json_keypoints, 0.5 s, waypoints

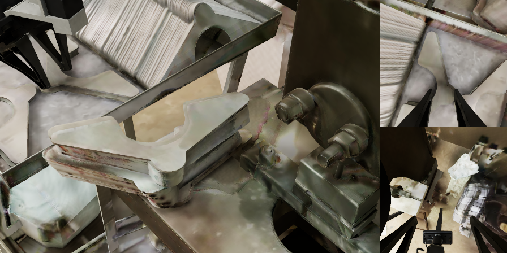R 279 -352 303, 47 1 -88, 1 -100 -1, 93. L 367 371 17, -2 -54 -84, -100 2 1, 40. Camera -26 -47 460, 62 34 -70, 49 -87 0
{"right": {"points": [222.5, -353.2, 408.3, 278.8, -295.1, 303.2, 280.1, -408.3, 302.2]}, "left": {"points": [369.2, 436.0, 118.0, 337.3, 371.4, 17.5, 396.9, 370.0, 17.2]}}

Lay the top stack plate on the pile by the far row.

{"right": {"points": [222.4, -353.1, 408.4, 278.8, -294.9, 303.3, 280.1, -408.1, 302.4]}, "left": {"points": [370.0, 434.0, 119.7, 330.0, 369.0, 19.9, 404.6, 366.6, 19.4]}}
